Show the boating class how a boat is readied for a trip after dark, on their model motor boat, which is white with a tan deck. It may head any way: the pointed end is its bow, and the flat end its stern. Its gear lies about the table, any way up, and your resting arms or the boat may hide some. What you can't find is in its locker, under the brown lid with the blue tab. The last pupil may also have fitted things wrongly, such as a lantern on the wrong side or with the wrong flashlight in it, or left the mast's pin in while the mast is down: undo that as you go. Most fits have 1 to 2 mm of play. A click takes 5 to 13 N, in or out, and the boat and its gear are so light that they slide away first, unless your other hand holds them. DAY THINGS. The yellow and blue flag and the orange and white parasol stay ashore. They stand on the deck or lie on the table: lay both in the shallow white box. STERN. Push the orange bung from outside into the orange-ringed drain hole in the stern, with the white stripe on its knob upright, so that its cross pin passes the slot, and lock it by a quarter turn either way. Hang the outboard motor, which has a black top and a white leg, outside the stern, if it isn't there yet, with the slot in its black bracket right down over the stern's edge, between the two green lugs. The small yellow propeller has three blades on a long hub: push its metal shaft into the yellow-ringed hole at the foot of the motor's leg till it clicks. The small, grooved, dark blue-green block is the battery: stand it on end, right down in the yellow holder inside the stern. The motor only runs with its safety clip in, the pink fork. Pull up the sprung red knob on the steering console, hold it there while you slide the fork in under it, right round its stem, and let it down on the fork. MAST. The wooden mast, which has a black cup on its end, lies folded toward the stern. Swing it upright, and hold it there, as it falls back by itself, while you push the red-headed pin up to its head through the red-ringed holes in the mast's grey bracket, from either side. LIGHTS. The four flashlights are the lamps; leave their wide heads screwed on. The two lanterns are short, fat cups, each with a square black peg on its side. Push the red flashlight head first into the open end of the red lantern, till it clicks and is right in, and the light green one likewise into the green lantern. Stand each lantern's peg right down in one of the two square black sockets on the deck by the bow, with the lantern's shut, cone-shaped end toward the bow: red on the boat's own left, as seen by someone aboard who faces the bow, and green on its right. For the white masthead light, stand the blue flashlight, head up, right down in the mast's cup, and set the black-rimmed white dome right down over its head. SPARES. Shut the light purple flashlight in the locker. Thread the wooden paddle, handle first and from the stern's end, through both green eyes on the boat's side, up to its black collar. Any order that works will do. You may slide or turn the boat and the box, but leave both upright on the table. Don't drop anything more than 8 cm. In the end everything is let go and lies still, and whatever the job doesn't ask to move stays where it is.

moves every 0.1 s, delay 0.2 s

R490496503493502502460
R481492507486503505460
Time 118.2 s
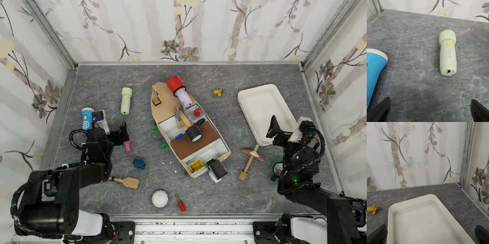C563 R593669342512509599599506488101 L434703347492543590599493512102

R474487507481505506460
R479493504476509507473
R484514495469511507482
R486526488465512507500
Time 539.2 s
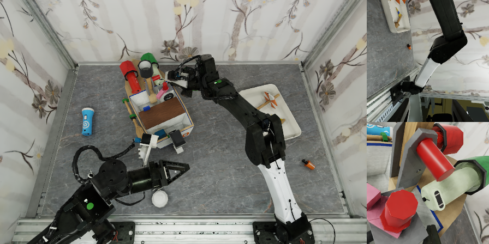C563 R484682383418546533514460591000 L509643283593519532523403492054

R485480493507495506500
R484483492506495506500
R484486492506495505500
R483487492506495505500
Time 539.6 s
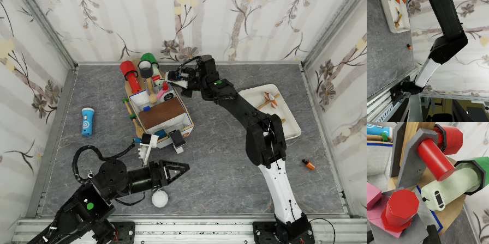C563 R484682383417545534514459590000 L509643283593519532523403492054

R483487492505495505500
R483487492505495505500
R484487492505495504500
R484487492505495504500
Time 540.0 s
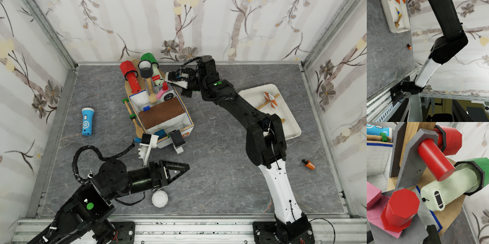C563 R484682383417544534514458590000 L509643283593519532523403492054

R484487492504495504500
R484487492505495504500
R484488492504495504500
R485488492504495504500
R486488493504495504500
R487488493504495504500
R490488495504496504500
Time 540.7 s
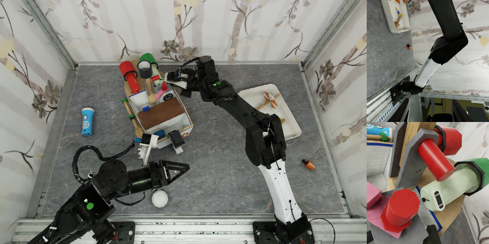C563 R483682382417544534514458589000 L509643283593519532523403492054

R494488498503496504500
R499488502503498504500
R502488505503499503500
R503489506503500502500
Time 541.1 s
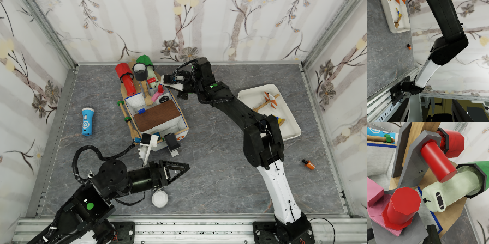C563 R479682379415543531511457590000 L509643283593519532523403492054

R503489506503501502500
R504489506503501502500
R504489506503501502500
R503490506503501502500
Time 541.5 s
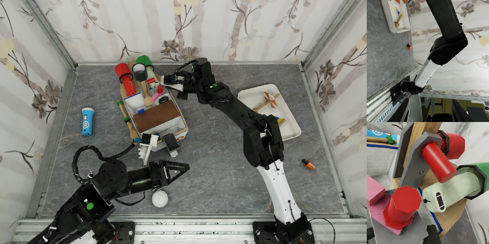C563 R479682379414542530510457590000 L509643283593519532523403492054

R504491506
R504493506
R504494505
R504496505
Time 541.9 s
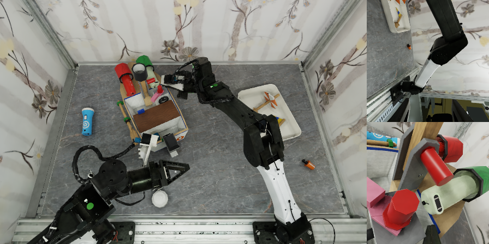C563 R479680379413540530510456589000 L509643283593519532523403492054

R504497505
R504498505500503499500
R504499504500503498500
R504501503500503498500
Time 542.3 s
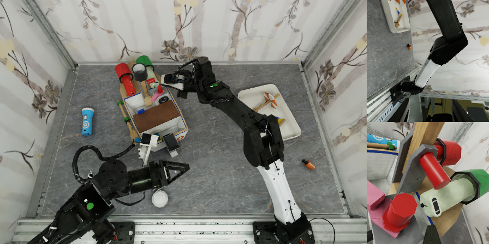C563 R478679379413539529510455589000 L509643283593519532523403492054

R503501503
R503501502
R502501500
hold
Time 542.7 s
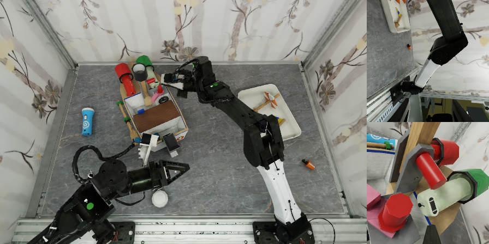C563 R479679380413539531511455589000 L509643283593519532523403492054

hold
hold
R500499499
R500498499
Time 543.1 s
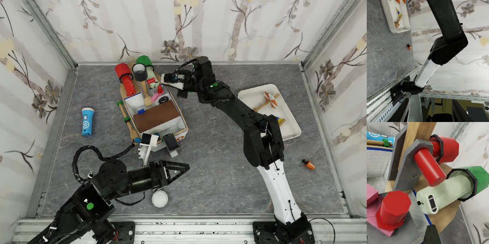C563 R479680380414540532512455589000 L509643283593519532523403492054

R500498499
R500497499
R500497499
R500496497505497499500
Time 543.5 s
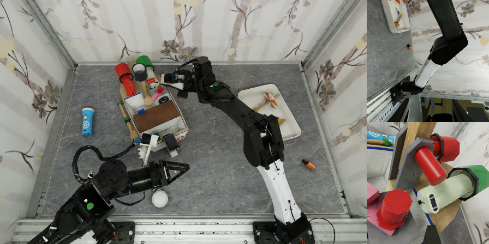C563 R479680380414541532512456589000 L509643283593519532523403492054

R499494494511494498500
R496494492510494499500
R493497492507495499500
R491497494504497500500
R488498493503497501500
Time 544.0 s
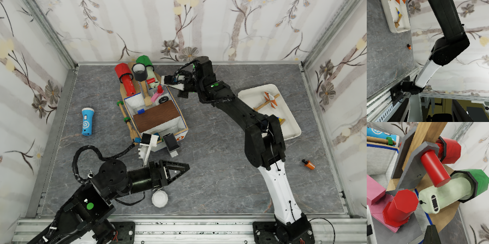C563 R480679379414541532509450586000 L509643283593519532523403492054

R486499493502498501500
R486499494502498501500
R486500494
R487500493
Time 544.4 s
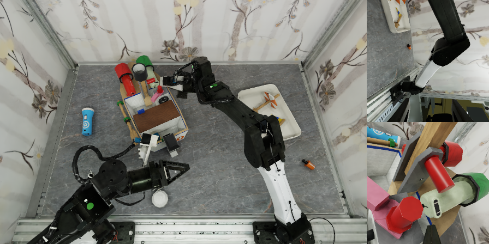C563 R478679379414540532508449586000 L509643283593519532523403492054

R488500493
R489500493501497501500
R489500493501497501500
R489500493501497501500
